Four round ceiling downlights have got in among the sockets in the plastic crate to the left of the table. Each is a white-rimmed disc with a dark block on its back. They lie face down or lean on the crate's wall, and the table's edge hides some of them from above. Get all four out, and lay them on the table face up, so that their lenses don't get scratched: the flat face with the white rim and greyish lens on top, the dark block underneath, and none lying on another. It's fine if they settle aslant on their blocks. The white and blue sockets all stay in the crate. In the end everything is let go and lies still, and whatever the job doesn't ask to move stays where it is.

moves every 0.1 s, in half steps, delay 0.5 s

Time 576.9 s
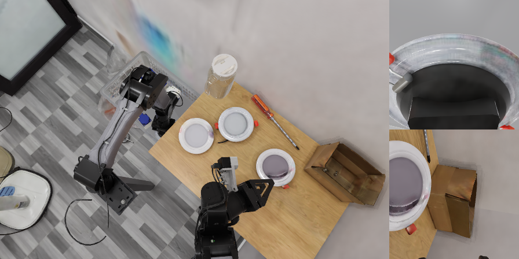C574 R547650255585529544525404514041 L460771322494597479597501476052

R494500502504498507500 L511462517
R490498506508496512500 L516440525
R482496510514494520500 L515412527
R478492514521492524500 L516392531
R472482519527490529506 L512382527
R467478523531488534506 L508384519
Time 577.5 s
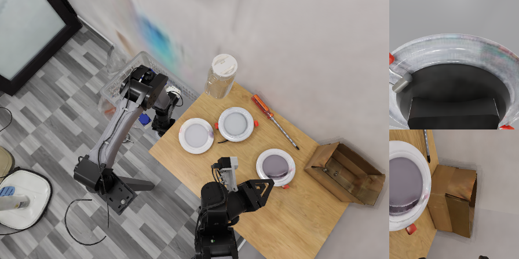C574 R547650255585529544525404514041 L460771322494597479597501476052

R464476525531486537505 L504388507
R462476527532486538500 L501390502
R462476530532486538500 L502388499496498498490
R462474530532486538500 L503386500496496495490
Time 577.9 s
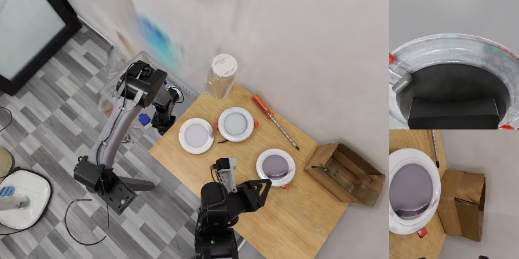C574 R545652255581534548534406510043 L462759325494598480597501476052

R459474529532486538505 L504386499498494491490
R459470529534484540505 L506386498498490486490
R459470529534484540500 L508388494497486481490
R460472527531484539500 L508388494498482476490
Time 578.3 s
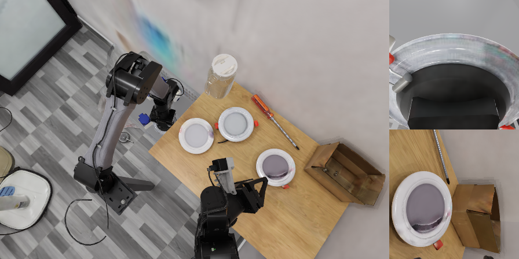C574 R542652257573539556546411501048 L462746326494598480597501476052

R461476525529486541500 L509388495499478472490
R461476525529486541500 L510388494500476466490
R463476524528486542500 L515388493500476463490
R465474524529486543500 L518390493502476462490
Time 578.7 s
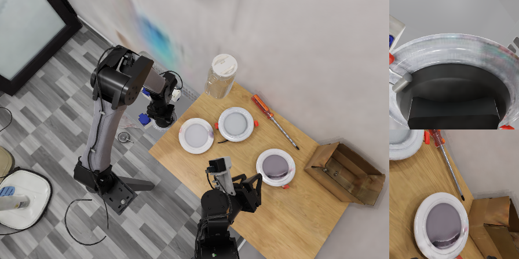C574 R536651261560543567563423493052 L463729325499598482597497477052

R465472524529486543500 L519390492502476459490
R463470524529484543500 L519388492503476458490
R460468527529484543500 L520388493503476458490
R458468525532484544500 L522386495502476456490
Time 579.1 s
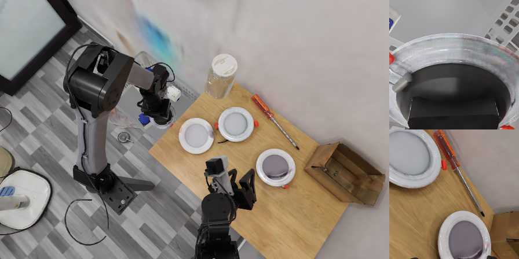C574 R531651263549546574575434491052 L463716324511598484598487486052

R458468525529482543500 L525388492502476456490
R460468524529482543500 L527388488501476455490
R460462527529482543500 L527390485504478455490
R458464525528482545500 L528390487504482455490
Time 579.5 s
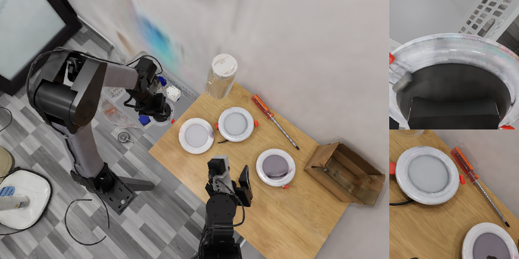C574 R527650266536547581586450491052 L464702323529595489596471497052

R457466526525480545500 L531390487505484454490
R457470526524478543500 L532390488505484454490
R457474526521478543500 L535392486505486454490
R455472525519476544500 L537392484505488454490
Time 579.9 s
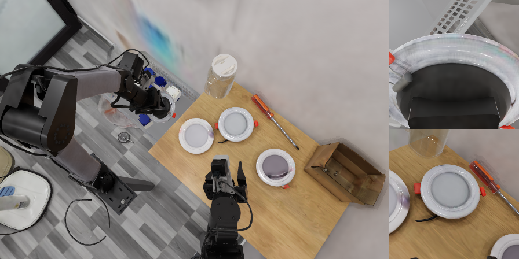C574 R522650269522545587595469493052 L466687321545589497589455507052

R453468525519476544500 L541394481504490452490
R453466525519474544500 L543394479505490451490
R453466525518474543500 L550394478507494452490
R455464525518474543500 L557392480511496451490
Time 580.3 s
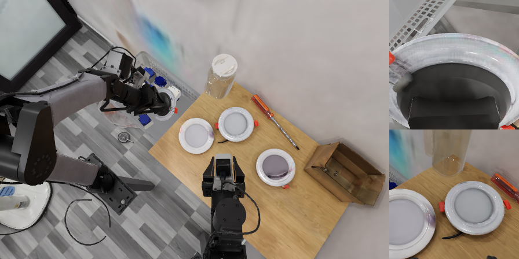C574 R517648272506541591599489498052 L469674319560580504579440514052

R457460526518476540500 L564392480513502450490
R458456528518476537500 L566394475513504450490
R460454534520478533500 L566396475513504450490
R463450540522480529500 L565394474514506451490
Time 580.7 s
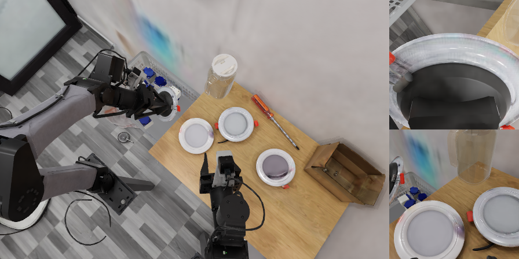C574 R512648275490536593599509507052 L473663314572569508567428521052

R465448548522484523500 L565390474515506450490
R466440558524488519500 L563386475517506449490
R467440563524490513500 L548402488517506459490
R465444564523490509500 L530418501518504469490
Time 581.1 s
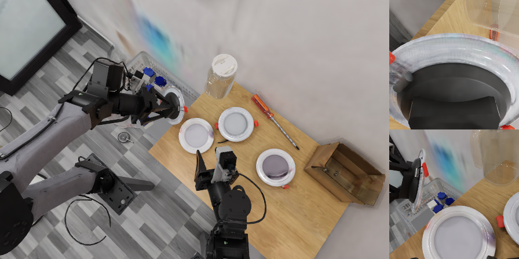C574 R506649277473531591594529518052 L481652307583555510552417523052

R468450561521492506500 L518430511519504476490
R474454559518494503500 L513440510520504480490
R479456547515496503500 L511444507521506482490
R488460532515498503500 L510456502517506486490
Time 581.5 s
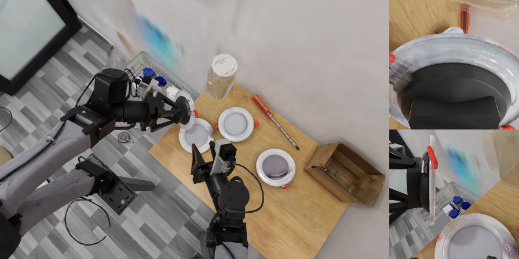C574 R503650283468527591590537521052 L488646302590543509540411524052

R491462521513500502500 L507464499512506487490
R493464516511500501500 L506472498509506489490
R495466515511500501500 L505476496506506492490
R496466517511500501500 L505478496505506493490
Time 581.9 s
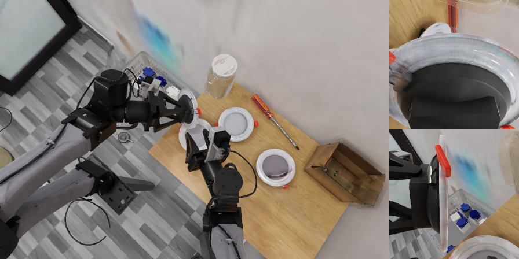C574 R499649290464523590589539526052 L490643302592539510535410525052

R497466515511500501500 L505480496505506493490
R497472515508500501500 L506476498506506492490
R496478514506500500500 L507474499508506491490
R496478514 L507472499511506491490
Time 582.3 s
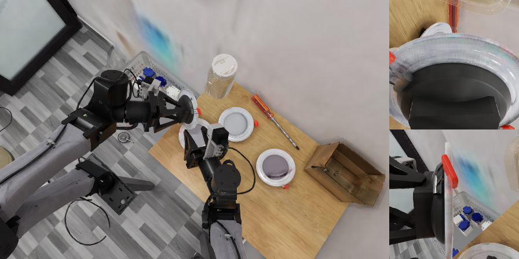C574 R498648291463521590588539527052 L490643302592539510535410527052

R496478514 L507472499511506491490
R496478514 L507472499511508491490
R496478514 L507472499511508491490
R498482513 L507472499511506491490
